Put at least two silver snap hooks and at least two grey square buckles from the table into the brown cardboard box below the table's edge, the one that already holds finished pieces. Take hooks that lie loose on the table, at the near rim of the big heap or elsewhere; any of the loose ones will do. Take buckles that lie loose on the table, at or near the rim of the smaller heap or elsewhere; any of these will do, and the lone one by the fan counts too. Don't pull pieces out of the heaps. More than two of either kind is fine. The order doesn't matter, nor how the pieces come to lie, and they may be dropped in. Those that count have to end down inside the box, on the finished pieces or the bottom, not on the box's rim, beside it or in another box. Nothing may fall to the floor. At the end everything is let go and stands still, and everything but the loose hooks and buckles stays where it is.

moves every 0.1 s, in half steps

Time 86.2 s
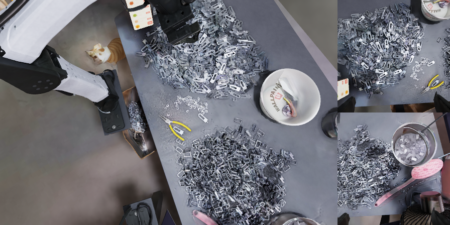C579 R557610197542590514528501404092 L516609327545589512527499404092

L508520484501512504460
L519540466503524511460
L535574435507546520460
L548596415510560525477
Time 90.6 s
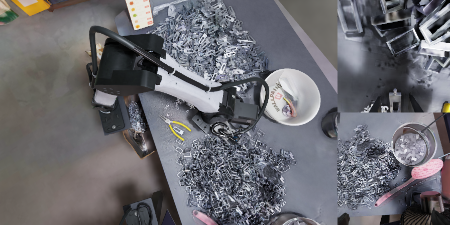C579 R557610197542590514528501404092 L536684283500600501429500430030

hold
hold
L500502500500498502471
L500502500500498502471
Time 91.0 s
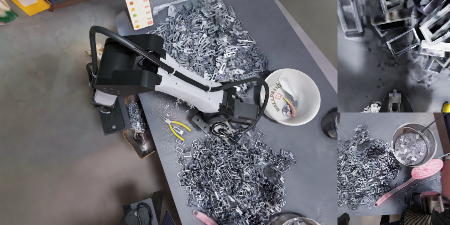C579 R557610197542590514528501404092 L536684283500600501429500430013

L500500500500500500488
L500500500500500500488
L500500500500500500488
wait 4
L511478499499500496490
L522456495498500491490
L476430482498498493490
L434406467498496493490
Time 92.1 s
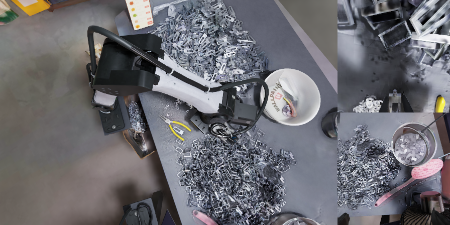C579 R557610197542590514528501404092 L532681282497600501429499430013

L392414454498496491490
L368442450498494493490
L356472451499490498490
L357484454499488498490
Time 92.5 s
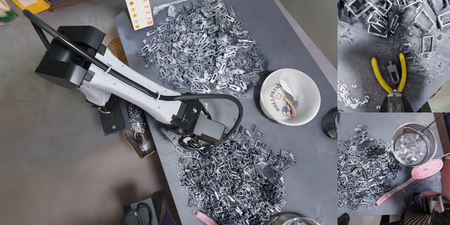C579 R557610197542590514528501404092 L509673273498600501427500431013

L361486453497486495490
L361490453497484495490
L384508460497482495490
L407526468499478498490
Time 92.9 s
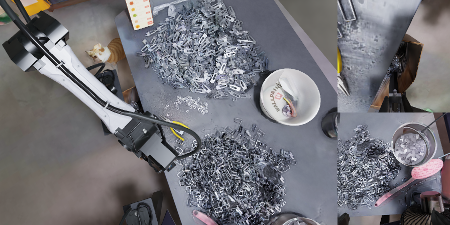C579 R557610197542590514528501404092 L486675265499600501426500432013

L452538488499478498490
L486542497497482497490
L508536508497486497490
L511534515500494500490
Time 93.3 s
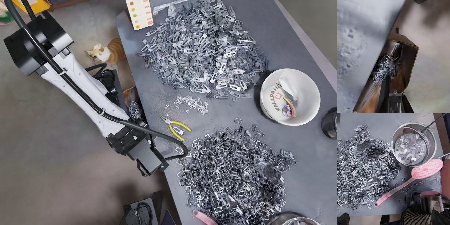C579 R557610197542590514528501404092 L482682264500600500431500427013

L509520513
L508506508
L507498504
L508498502
L508498502
L505498503
L505496503
L505496503
L508496502
L508496502
L508496502
L506496501
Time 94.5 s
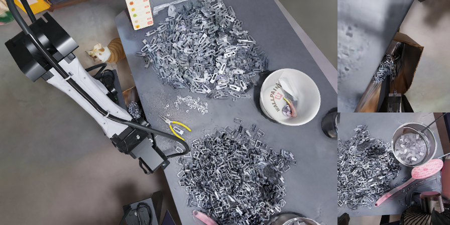C579 R557610197542590514528501404092 L482684265499600501432500426013

L506496501
L506496501
L506496501
L506496501
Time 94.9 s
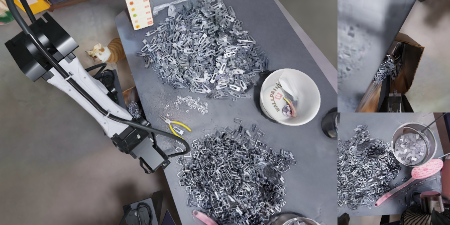C579 R557610197542590514528501404092 L483684265499600501432500426013

L504496501
L504496499
L504496499
L504496499
L504496499
L504496499
L504496499
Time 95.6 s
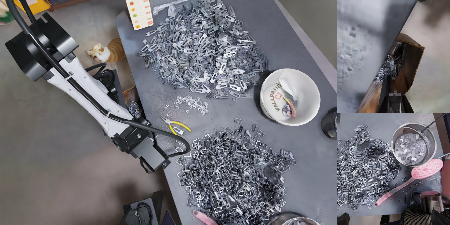C579 R557610197542590514528501404092 L483684265499600501432500427013

L502496499
L502496499
L502496499
L502496499498498500514
L502496499498498500508
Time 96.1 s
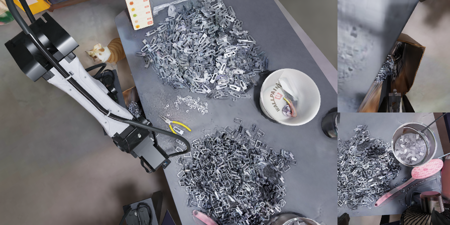C579 R557610197542590514528501404092 L483684266499600501432500426019

L502496499498500500505
L501496496
L501496496
L501496496
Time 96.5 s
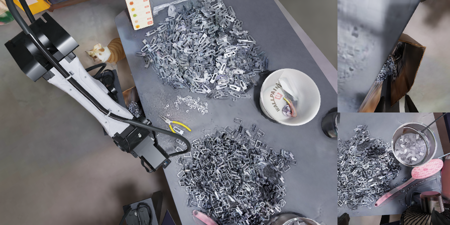C579 R557610197542590514528501404092 L483684266499600501432500426021

L501496496
L509470490495498495506
L517444482492498492506
L548412467492496492500
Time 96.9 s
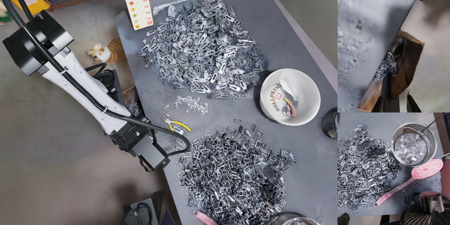C579 R557610197542590514528501404092 L483680266499600501433500426026

L573392455493494494500
L604422446497494497500
L620460442500496500500
L612496448
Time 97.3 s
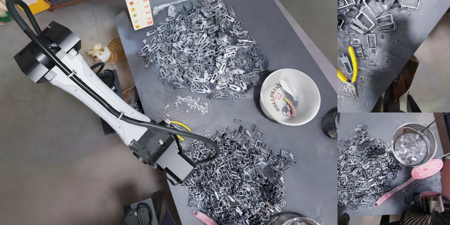C579 R557610197542590514528501404092 L500668257501600500436500423026

L603508450501500502500
L569524472
L541536492
L521542505
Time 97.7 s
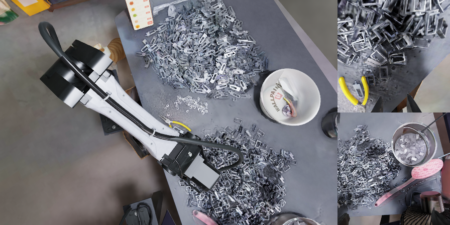C579 R557610197542590514528501404092 L511672253501600500437501423026

L513550514
L498544516503502505500
L493530513505502505500
L493516504
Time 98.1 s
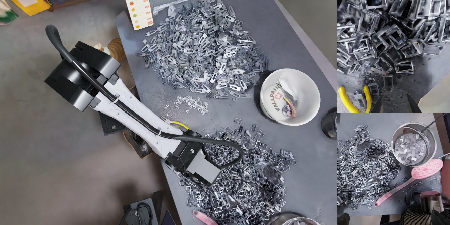C579 R557610197542590514528501404092 L513676255501600500436501423026

L495514503
L495514503
L495514503
L495514503
L495514503
L495512503
L497508503
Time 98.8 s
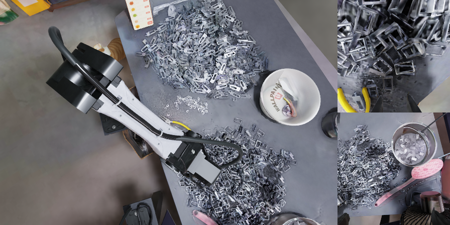C579 R557610197542590514528501404092 L512677255500600500436501423026

hold
hold
hold
L501508511
L505516520500502502500
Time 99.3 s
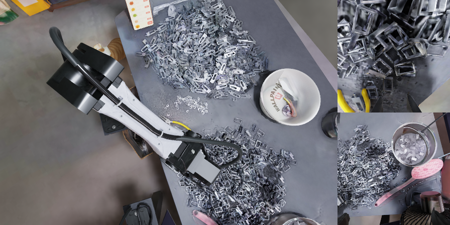C579 R557610197542590514528501404092 L512678256500600500436501423026

L505518520
L503518511
L501520504
L500522502
